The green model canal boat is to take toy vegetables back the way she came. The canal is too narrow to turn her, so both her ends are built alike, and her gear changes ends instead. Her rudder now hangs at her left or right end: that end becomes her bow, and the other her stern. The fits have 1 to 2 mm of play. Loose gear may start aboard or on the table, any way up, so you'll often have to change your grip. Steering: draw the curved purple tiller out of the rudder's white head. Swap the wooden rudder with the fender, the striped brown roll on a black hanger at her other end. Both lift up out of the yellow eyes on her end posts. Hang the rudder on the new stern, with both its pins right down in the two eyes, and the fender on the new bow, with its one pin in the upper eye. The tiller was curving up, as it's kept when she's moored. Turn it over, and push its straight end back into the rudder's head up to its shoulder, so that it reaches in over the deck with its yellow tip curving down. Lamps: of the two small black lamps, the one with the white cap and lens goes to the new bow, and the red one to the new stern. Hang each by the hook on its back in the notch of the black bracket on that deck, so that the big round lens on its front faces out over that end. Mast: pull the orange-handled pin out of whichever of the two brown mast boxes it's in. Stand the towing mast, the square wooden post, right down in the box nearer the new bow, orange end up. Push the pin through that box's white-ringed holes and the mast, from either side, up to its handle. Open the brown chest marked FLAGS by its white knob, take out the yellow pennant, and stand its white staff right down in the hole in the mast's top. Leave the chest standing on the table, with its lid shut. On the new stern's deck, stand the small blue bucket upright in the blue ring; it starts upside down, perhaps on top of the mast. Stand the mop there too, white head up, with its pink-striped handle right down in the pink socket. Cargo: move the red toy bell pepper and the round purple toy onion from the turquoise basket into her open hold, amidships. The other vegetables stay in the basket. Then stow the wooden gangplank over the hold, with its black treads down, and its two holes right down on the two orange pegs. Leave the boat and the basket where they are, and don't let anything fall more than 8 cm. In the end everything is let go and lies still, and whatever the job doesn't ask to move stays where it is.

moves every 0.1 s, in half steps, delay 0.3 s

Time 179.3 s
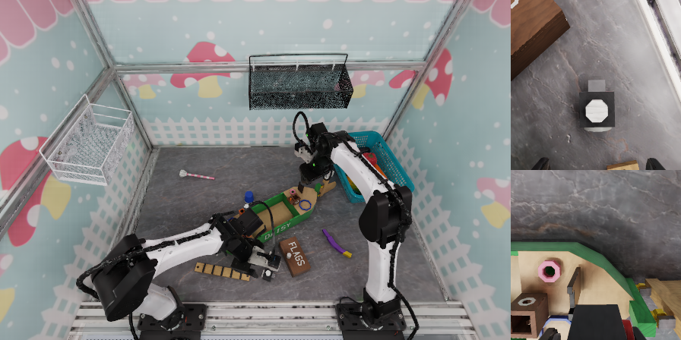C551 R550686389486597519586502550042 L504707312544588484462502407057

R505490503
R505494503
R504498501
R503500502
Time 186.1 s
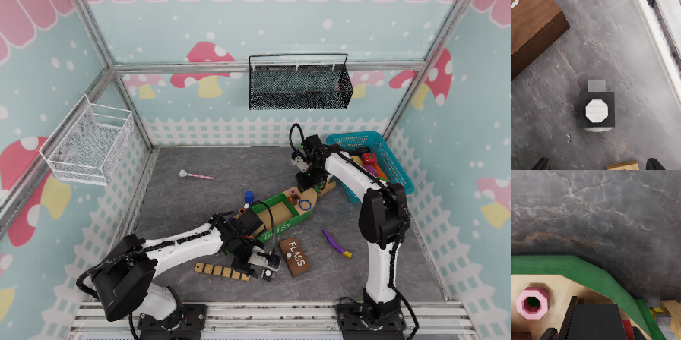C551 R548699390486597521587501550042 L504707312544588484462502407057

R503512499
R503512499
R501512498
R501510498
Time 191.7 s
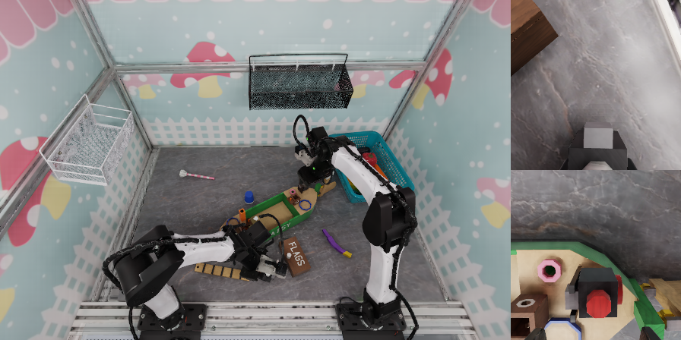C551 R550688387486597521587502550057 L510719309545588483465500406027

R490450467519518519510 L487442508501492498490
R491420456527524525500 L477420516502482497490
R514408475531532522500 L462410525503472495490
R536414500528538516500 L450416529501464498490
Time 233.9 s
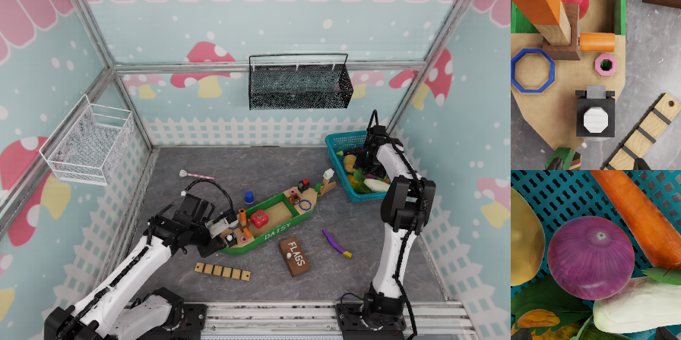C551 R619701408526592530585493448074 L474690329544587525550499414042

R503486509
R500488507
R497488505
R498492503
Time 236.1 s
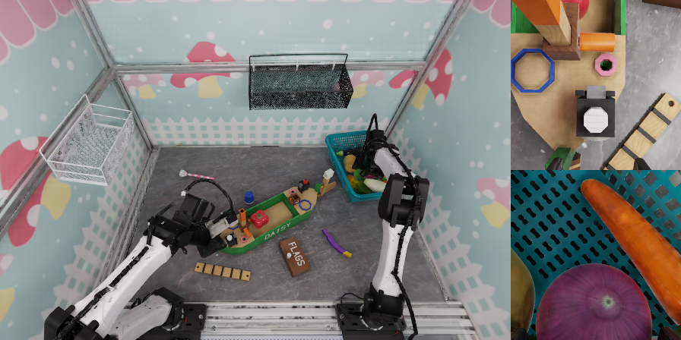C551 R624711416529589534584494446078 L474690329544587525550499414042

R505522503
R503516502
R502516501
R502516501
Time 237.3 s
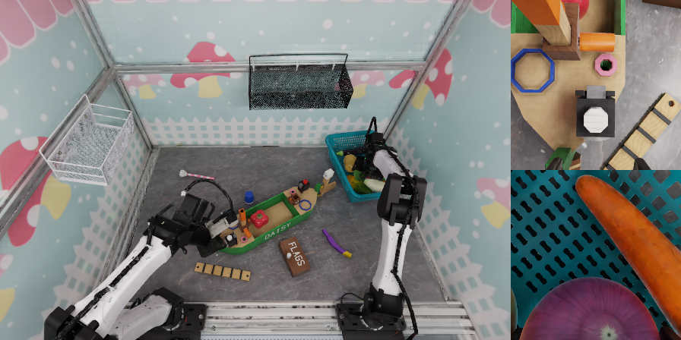C551 R625715417529590534584493447078 L474690329544587525550499414042

R498498499500500500495
R498498499500500500491
R498498499500500500491
R500498500500500500491
R500498500500500500491
R498498499500500500491
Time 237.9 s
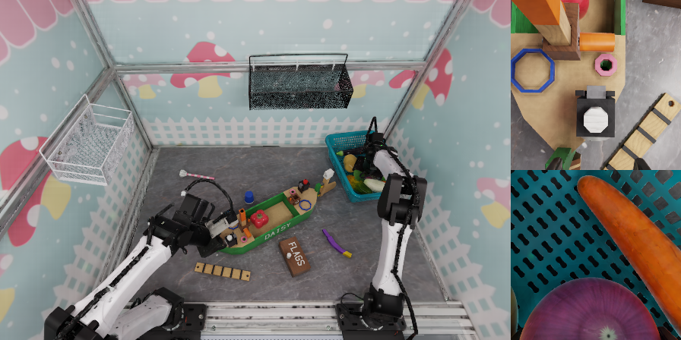C551 R625715417528590534584494447071 L474690329544587525550499414042

R500498500500500500495
R500498500500500500495
R500498500500500500495
R500498500500500500506
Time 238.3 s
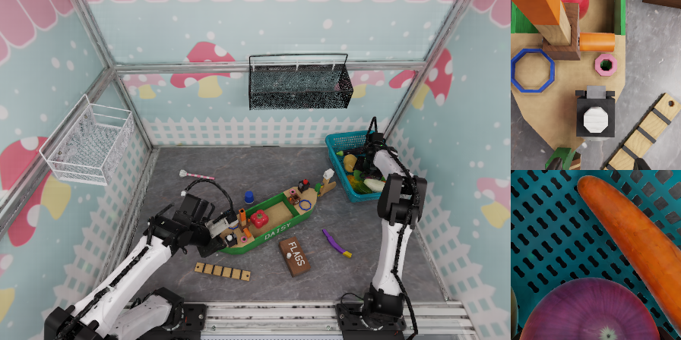C551 R625715417528590534584494447070 L474690329544587525550499414042

hold
hold
R498486499
R499474497
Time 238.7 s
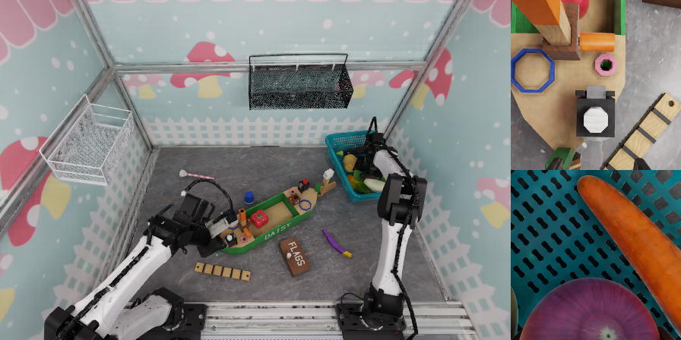C551 R625715417528590534584494447070 L474690329544587525550499414042

R499446497
R498422499
R499402497
R498396492
R496398483
R496402481493500500500
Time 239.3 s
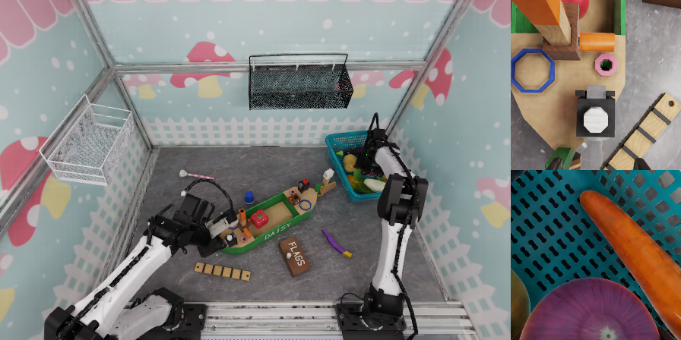C551 R625709419528589535584494447070 L474690329544587525550499414042

R474416459486498503500
R453438441478494507500
R439478415470492509500
R426484411473490511500
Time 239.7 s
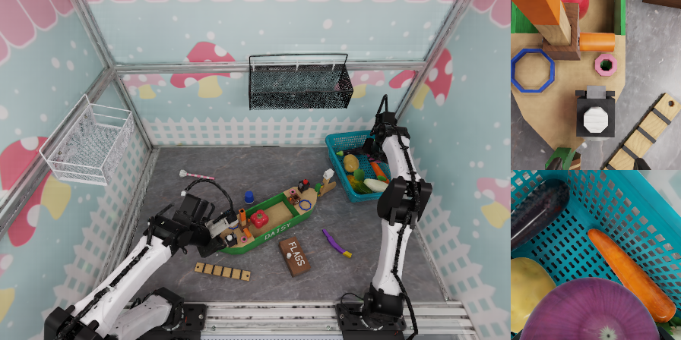C551 R626688421529586541584497446070 L474690329544587525550499414042

R419478412478490512500
R437458435492492509500
R445450438497496508500
R446464429496496507500
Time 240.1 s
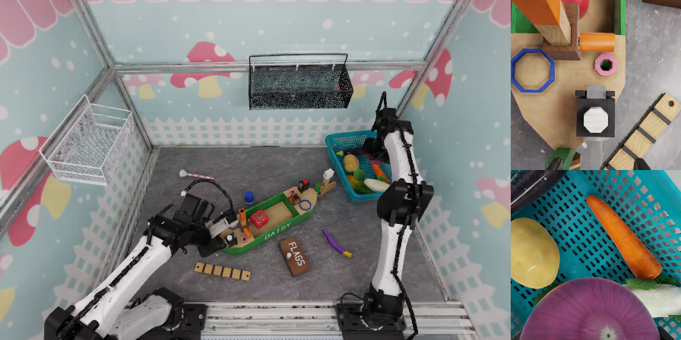C551 R619685411525592530586494450070 L474690329544587525550499414042

R439472417492496509500
R446474436496496507500
R441472445499498504500
R434476443498500503500
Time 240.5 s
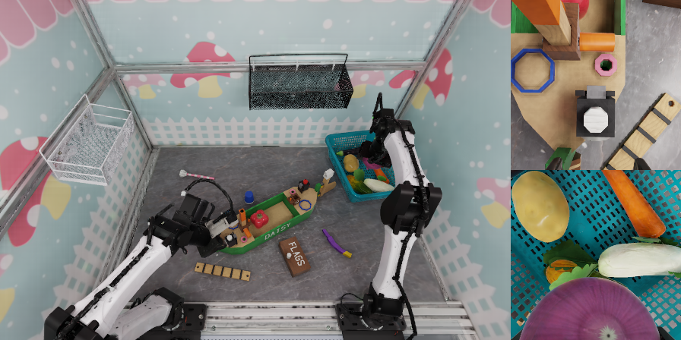C551 R610680399520594526589494454070 L474690329544587525550499414042

R424480436496500502500
R440478449
R442476450499502497500
R440476449499506494500
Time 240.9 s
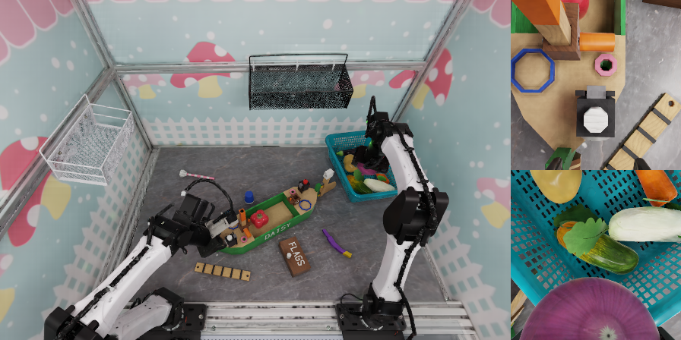C551 R601677392517595526590496457070 L474690329544587525550499414042

R428478441497506491500
R443480448497506491500
R449478443498508492500
R454478439499510490500
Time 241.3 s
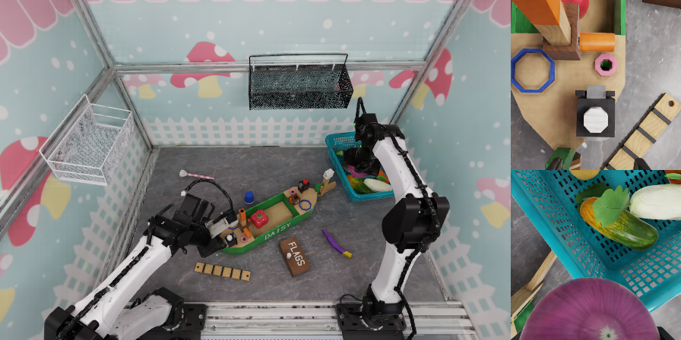C551 R591674388517595527591496458070 L474690329544587525550499414042

R445476431500508488500
R454476439500506488500
R459478438503506488500
R463480435503508488500
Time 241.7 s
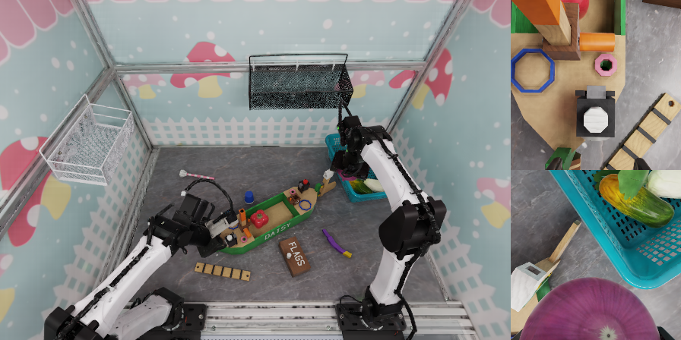C551 R580672382518594527591494459070 L474690329544587525550499414042

R453480426504508486500
R464480438503508488500
R461496453501506491500
R459514468499504494500
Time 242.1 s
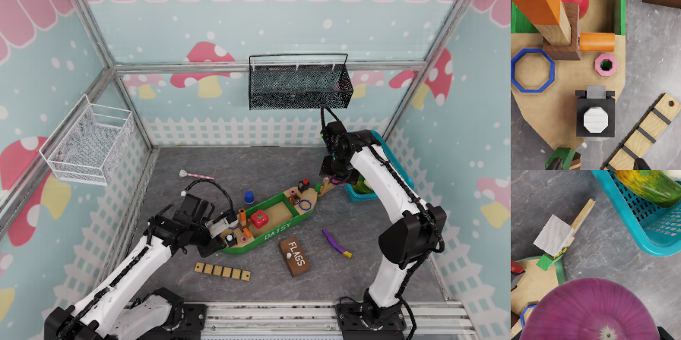C551 R570669375521593530591493460070 L474690329544587525550499414042

R440524475497500498500
R452526478
R450538489494500498500
R444546497492500502500
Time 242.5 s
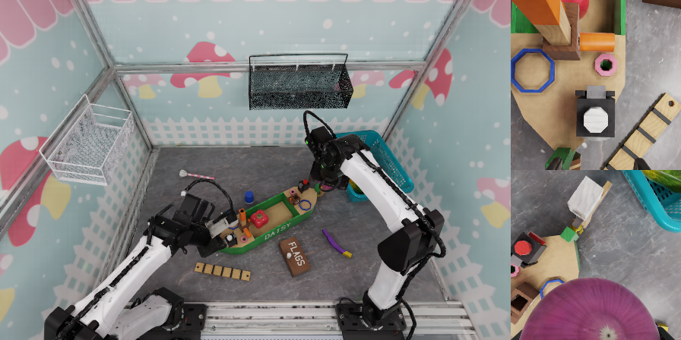C551 R560667370520592533592494461070 L474690329544587525550499414042

R428554501492496505500
R437546502494498506500
R432540501495496508500
R429538499493496510500
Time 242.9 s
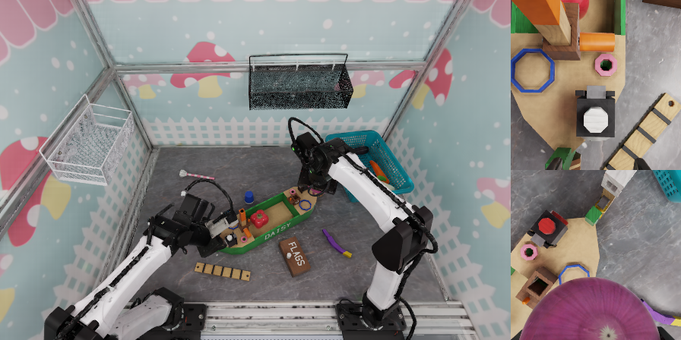C551 R551671368519593531593493464070 L474690329544587525550499414042

R421542496493496510500
R420546491492494509500
R424548489492496509500
R434540488495496508500
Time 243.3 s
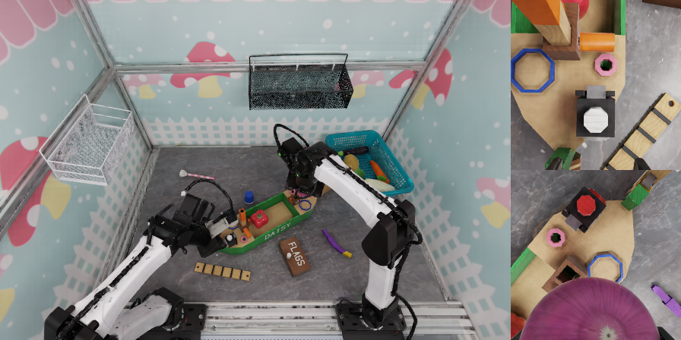C551 R540679369513595528595497468070 L474690329544587525550499414042

R440536490495498508500
R450534489494498506500
R457534489495500504500
R467538488
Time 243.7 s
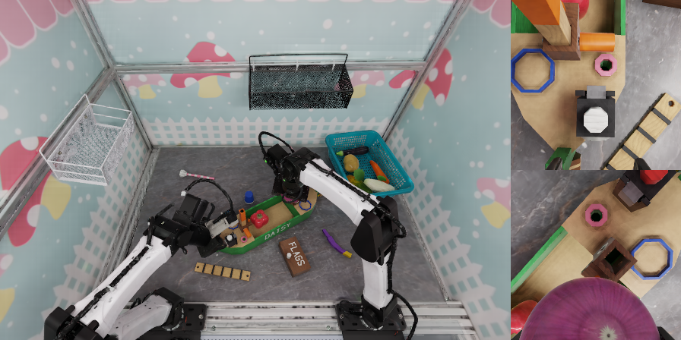C551 R529685368508596526596500472070 L474690329544587525550499414042

R476542489496500502500
R486548489
R496556488495502497500
R498552489
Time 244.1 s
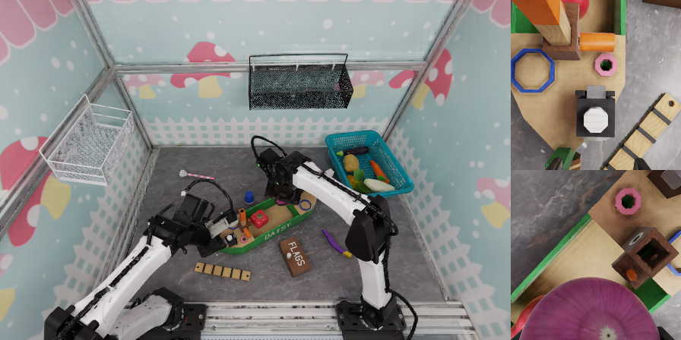C551 R524688367505597525596502473070 L474690329544587525550499414042

R497550491
R497548491
R498550489
R498554489495500497500
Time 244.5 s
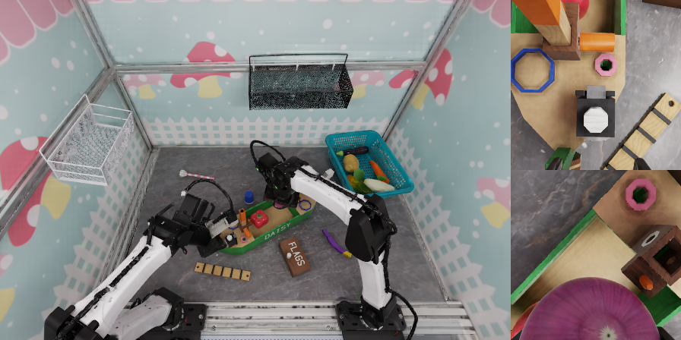C551 R523693367504597525596503473070 L474690329544587525550499414042

R499556487495500497500
R499556487496500495500
R500556488496500495500
R499554490496500495500
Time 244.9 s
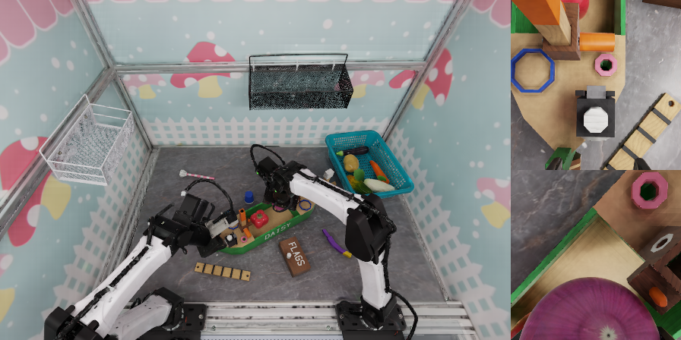C551 R523698367504597525596504473070 L474690329544587525550499414042

R500552488496500495500
R500544488496500495500
R502540487496500495500
R502538487496500495500
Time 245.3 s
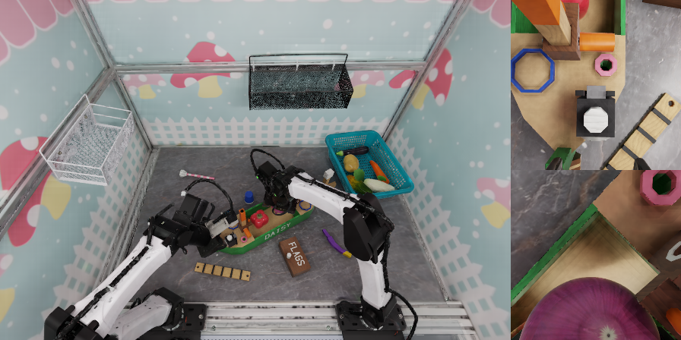C551 R523703368503597525596504473070 L474690329544587525550499414042

R503542485494500494500
R504538483494500494500
R504538483494500494500
R505538484494500494500
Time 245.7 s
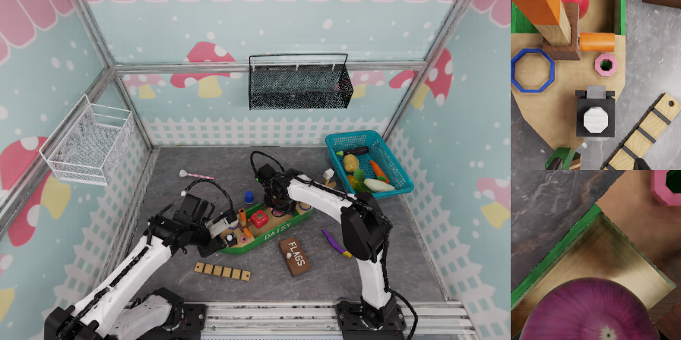C551 R523706368503597526596504473070 L474690329544587525550499414042

R505538484494500494500
R505534484494500494500
R505530484494500494500
R505526484494500494500
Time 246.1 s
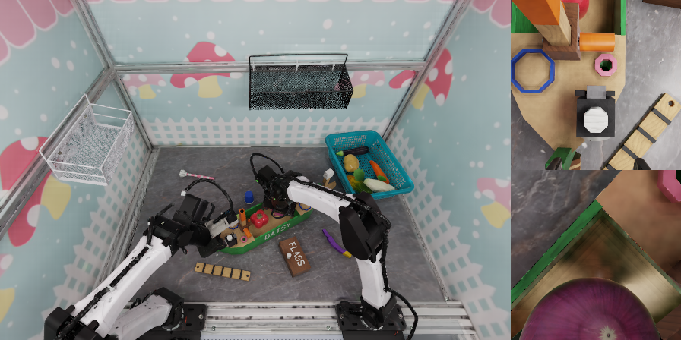C551 R523708368503597526596504473070 L474690329544587525550499414042

R505526484494500494500
R504522486494500494500
R504514491
R502504494
